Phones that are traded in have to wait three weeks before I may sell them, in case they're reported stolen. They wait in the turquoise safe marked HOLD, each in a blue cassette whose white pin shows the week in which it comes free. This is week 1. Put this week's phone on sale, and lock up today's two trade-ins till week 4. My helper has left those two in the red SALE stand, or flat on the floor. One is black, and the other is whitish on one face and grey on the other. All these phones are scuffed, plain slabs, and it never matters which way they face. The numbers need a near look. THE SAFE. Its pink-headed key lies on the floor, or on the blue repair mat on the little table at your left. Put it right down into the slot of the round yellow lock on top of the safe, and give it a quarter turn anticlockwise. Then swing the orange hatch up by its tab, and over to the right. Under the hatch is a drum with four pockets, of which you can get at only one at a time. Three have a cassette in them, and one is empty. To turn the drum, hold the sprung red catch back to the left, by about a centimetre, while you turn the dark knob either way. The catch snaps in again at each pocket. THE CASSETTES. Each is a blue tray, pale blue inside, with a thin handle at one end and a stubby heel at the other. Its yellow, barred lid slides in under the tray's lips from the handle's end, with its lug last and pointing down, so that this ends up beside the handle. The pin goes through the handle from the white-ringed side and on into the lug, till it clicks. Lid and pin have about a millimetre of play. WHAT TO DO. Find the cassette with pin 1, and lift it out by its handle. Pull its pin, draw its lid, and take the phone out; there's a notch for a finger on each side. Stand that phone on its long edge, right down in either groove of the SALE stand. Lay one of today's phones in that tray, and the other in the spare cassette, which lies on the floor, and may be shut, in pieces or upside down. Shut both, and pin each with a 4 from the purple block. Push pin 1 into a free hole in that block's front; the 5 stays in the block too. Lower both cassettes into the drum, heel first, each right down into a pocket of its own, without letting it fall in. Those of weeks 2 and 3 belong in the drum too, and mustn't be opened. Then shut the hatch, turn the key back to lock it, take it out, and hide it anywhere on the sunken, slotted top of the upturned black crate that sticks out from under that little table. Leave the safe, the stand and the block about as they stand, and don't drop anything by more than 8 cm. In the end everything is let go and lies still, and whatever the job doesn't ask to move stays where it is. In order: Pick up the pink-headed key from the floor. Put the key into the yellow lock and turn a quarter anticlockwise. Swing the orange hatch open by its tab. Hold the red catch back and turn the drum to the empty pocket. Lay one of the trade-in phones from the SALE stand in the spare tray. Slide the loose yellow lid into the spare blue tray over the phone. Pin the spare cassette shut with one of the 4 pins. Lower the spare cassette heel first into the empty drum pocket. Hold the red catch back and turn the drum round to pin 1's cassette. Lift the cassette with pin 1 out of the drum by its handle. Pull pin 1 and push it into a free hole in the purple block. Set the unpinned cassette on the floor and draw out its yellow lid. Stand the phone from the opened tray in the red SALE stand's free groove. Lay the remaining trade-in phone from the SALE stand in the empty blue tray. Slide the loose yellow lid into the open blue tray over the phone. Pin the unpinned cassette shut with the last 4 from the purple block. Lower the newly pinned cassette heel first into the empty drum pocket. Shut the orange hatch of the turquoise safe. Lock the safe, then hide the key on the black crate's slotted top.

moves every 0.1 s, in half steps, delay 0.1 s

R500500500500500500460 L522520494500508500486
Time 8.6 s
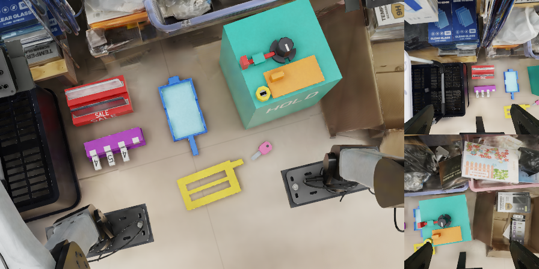C580 R567668341492588547598498521092 L422668306489587548598500522093

R500500500500500500460 L545540486499516502486
R500500500500500500471 L560548482501522503493
R500500500500500500489 L546524484505516504500
R500500500500500500494 L544524484505516504485
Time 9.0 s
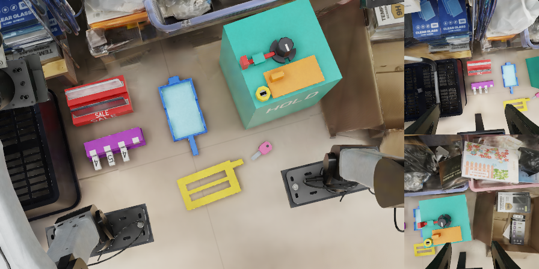C580 R567668341492588547598498521046 L429676304494589546599500514079

L549534486504518506485
L558546481502522505493
L541528485502514505500
L538528486503514503484
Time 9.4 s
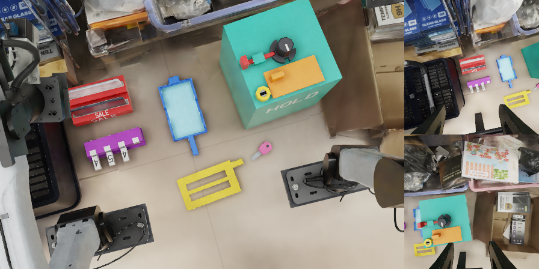C580 R567668341492588547598498521043 L438683301499589546600501501065

L545536486505514504484
L555548482503518503493
L538530486503512503500
L538530488503510503485
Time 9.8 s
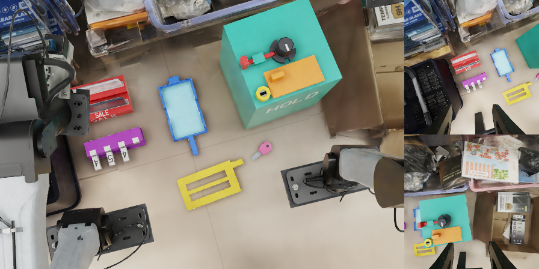C580 R567668341492588547598498521043 L446691298503589545599502489049

L544536488503512503485
L555546482503516503492
L535530489504508502500
L535532489504508502500
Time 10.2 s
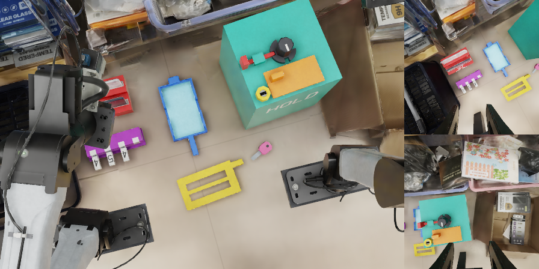C580 R567668341492588547598498521043 L455699295507590543597504477034

L543536490504510502500
L554548484502516501500
L537532489504508502500
L537532489504508502500
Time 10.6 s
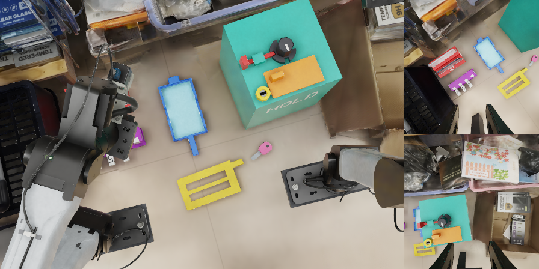C580 R567668341492588547598498521043 L463707293510590541594504467034

L545536491506510502500
L554548486502514501500
L535534489502506501500
L534536490501506503500
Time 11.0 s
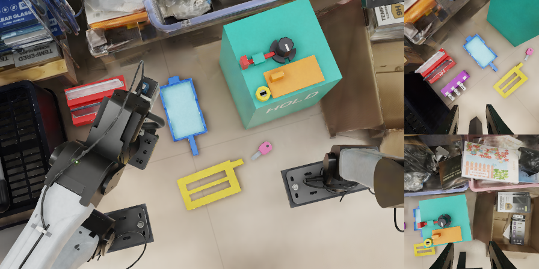C580 R567668341492588547598498521043 L472714290514590540590505457034

L545540491502510501500
L554552486501514503500
L537538489499508502500
L537538489501508503500
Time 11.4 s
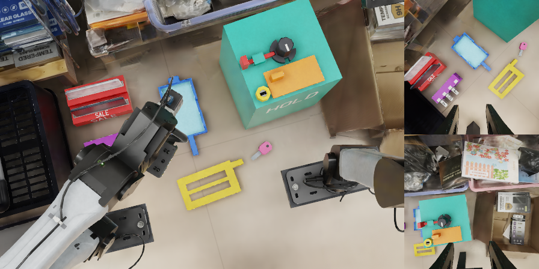C580 R567668341492588547598498521043 L480722287517591538585506448034

L547542491502512501500
L554554484501516503500
L536540487498510504500
L535538489498510504500
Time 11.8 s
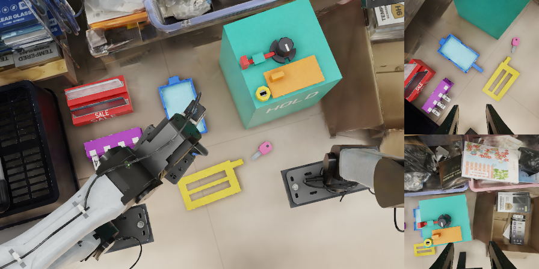C580 R567668341492588547598498521043 L488729285520591536579506439034

L547542491502512501500
L556554486499516502500
L535542489498510504500
L538540492498508504500
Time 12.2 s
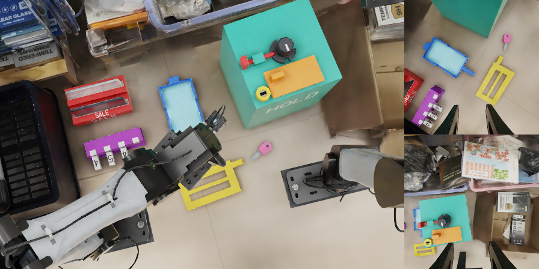C580 R567668341492588547598498521043 L497737283523592533573506432034

L548544494498508499500
L558556492496510500500
L539540495496506500500
L545538497494506498500
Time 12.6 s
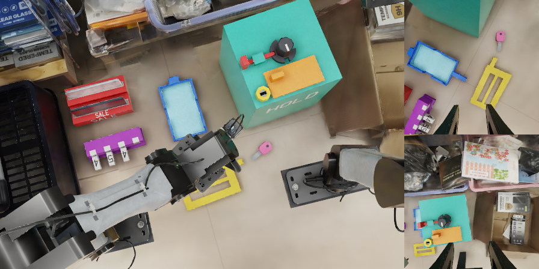C580 R567668341492588547598498521043 L503746281523593529568506427034

L561538504494506493500
L573550502492506494500
L561528504494504493500
L568526509494502489500
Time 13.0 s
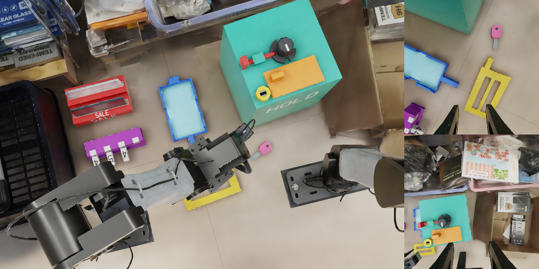C580 R567668341492588547598498521043 L509756280522594524565505424034

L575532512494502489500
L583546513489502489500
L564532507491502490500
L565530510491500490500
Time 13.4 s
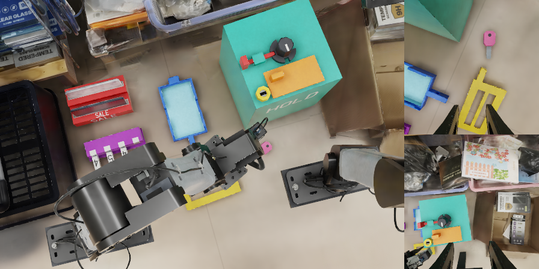C580 R567668341492588547598498521043 L517764282523595520564501423034

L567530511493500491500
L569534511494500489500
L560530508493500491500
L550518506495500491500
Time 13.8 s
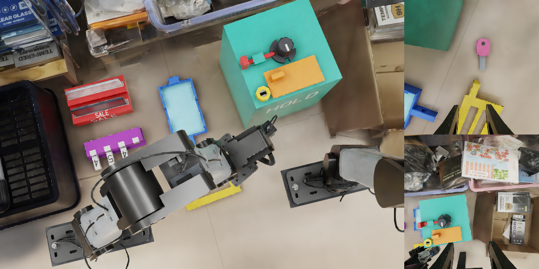C580 R567668341492588547598498521043 L523771283525596516564497423034

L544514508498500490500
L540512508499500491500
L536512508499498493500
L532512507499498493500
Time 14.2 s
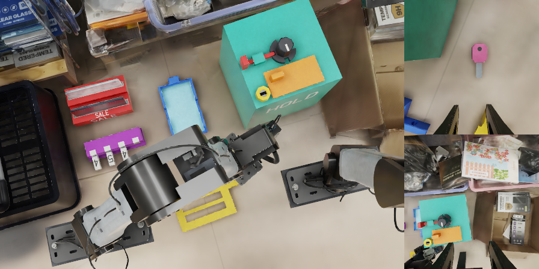C580 R567668341492588547598498521043 L526775283525596515563495423034

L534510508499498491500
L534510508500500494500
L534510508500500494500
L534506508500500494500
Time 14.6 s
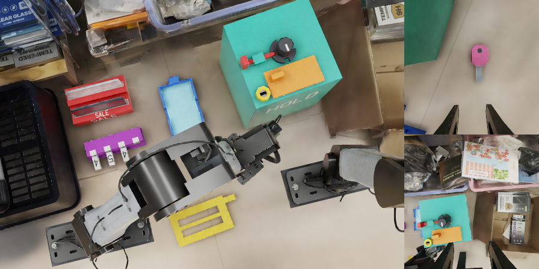C580 R567668341492588547598498521043 L527777284525596514564494423034

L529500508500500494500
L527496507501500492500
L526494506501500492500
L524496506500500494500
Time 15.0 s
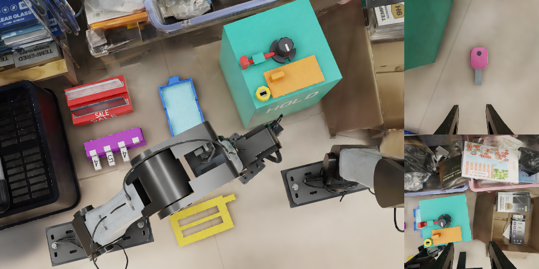C580 R567668341492588547598498521043 L528778284526596514563494423034

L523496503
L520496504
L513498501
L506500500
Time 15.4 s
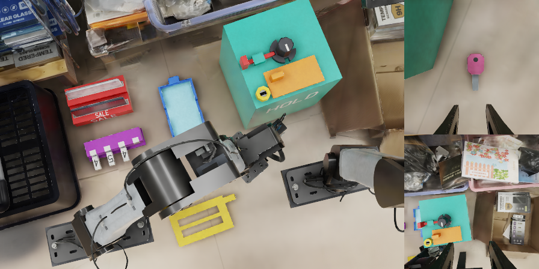C580 R567668341492588547598498521043 L530778284528595514563493423034

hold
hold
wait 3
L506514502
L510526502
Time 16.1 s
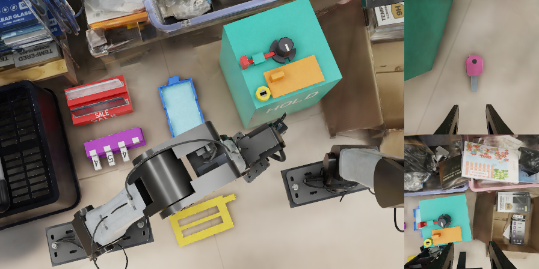C580 R567668341492588547598498521043 L531778285528595514563493423034

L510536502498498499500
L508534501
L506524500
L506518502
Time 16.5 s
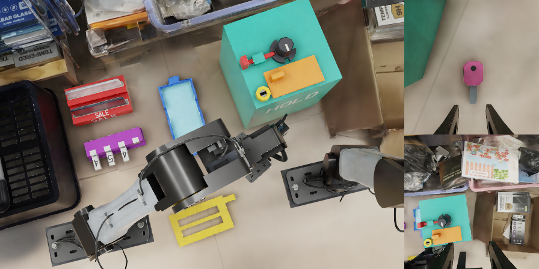C580 R567668341492588547598498521043 L533784285529595514564492423034

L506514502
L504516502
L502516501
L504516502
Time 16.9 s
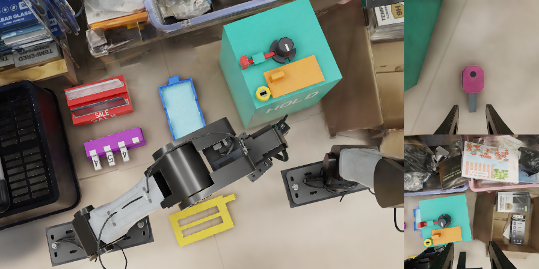C580 R567668341492588547598498521043 L534786285529595514564492424034

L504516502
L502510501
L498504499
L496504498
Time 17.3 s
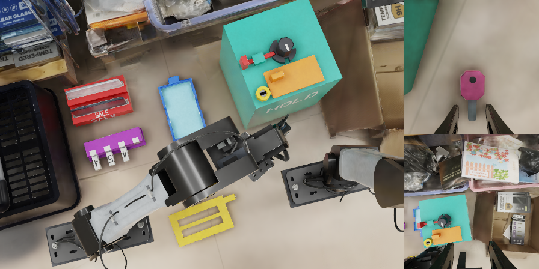C580 R567668341492588547598498521043 L535788286529595514564492424034

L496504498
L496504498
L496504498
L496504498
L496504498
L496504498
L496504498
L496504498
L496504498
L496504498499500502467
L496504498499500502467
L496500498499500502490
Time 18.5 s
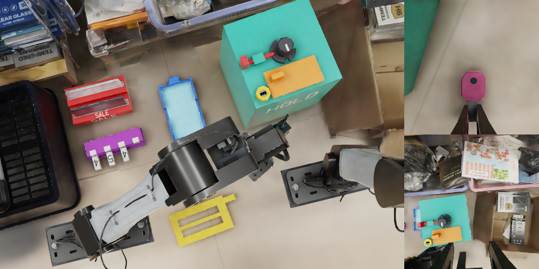C580 R567668341492588547598498521043 L535788286529595515564492424010

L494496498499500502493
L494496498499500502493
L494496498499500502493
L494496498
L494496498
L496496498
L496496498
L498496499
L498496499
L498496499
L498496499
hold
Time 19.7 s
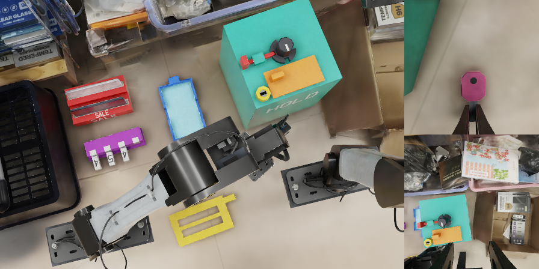C580 R567668341492588547598498521043 L535788286529595515564492424009

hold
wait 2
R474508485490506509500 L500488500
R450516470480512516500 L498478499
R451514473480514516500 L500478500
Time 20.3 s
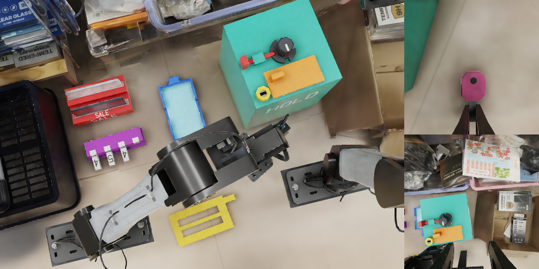C580 R565669339491589544598500521043 L534788285527595514564493424009

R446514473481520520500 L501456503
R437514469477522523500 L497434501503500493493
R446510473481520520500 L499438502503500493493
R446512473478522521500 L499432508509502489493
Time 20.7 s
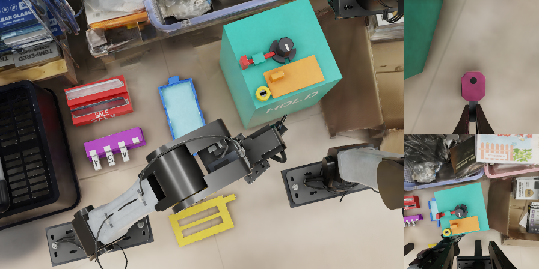C580 R556672334486593534598509515043 L531782284526596513564493424009

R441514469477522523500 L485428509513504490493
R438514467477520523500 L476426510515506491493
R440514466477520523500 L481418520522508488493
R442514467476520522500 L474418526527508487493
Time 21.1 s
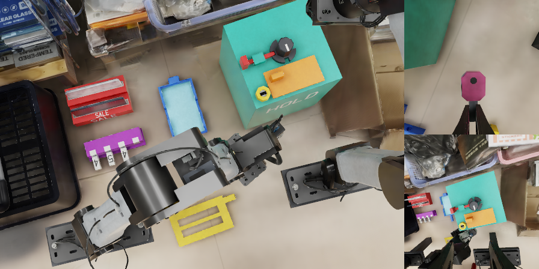C580 R547674330481594526598518506043 L529771283531594516562492422009

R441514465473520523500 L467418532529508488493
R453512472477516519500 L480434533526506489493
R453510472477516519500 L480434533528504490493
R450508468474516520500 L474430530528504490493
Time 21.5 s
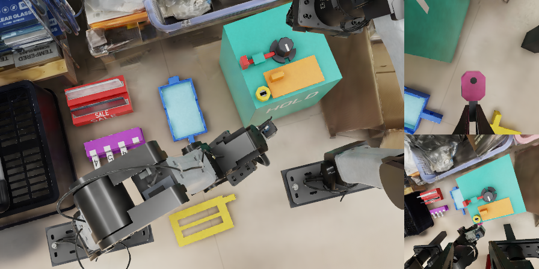C580 R540676326474595519596527496043 L524759284537590524559497419009

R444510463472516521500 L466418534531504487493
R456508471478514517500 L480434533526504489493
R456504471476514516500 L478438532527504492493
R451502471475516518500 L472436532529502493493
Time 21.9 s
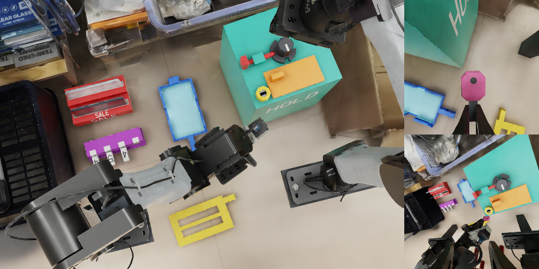C580 R533677322468594511594533487043 L520748286544584533557502418009

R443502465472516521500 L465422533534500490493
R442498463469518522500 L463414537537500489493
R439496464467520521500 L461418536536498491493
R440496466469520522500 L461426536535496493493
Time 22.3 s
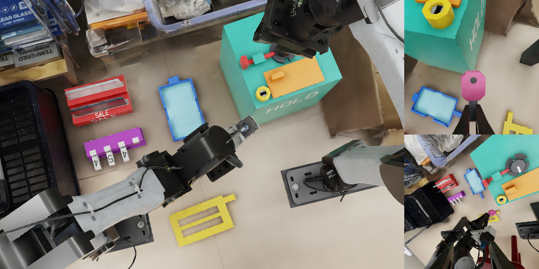C580 R526678318462592502590538477043 L515735290551574544557510418009

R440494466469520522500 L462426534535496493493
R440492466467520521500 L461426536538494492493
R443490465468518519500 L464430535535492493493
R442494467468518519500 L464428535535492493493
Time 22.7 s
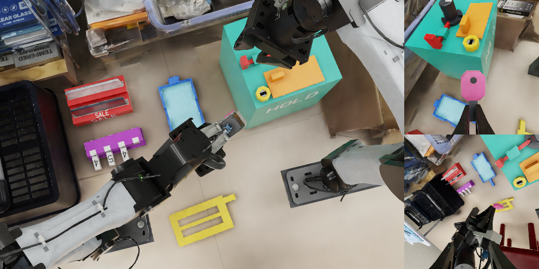C580 R518677313454588494584542464043 L510723293556561556559519421009

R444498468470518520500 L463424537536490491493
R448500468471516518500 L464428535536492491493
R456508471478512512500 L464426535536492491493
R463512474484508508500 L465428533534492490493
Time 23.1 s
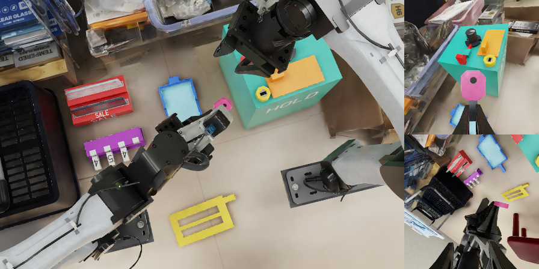C580 R510678310446584488577543453043 L505711297557546568563527428009

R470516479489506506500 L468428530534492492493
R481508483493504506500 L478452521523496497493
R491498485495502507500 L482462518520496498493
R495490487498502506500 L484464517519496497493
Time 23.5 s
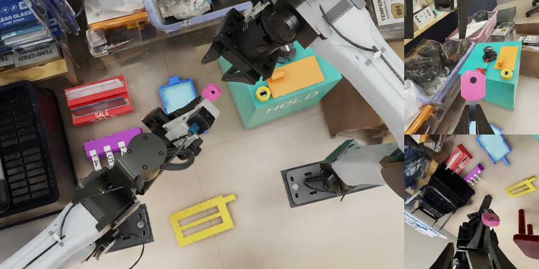C580 R505682308446583485576541449043 L500701301557533576568534435009

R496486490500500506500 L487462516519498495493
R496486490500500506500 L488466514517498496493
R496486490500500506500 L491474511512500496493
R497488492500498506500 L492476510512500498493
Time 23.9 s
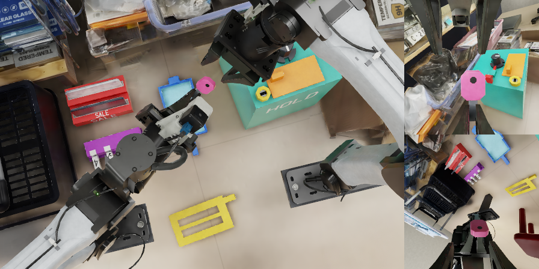C580 R505682308445582485575541448043 L498695303556525579570537439009

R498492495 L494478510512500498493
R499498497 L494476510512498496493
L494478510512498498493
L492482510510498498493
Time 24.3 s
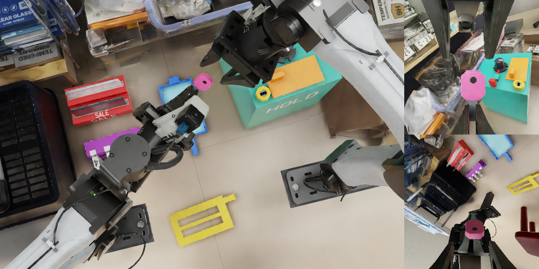C580 R505681307443581484574542448043 L497693304556521580571538441009

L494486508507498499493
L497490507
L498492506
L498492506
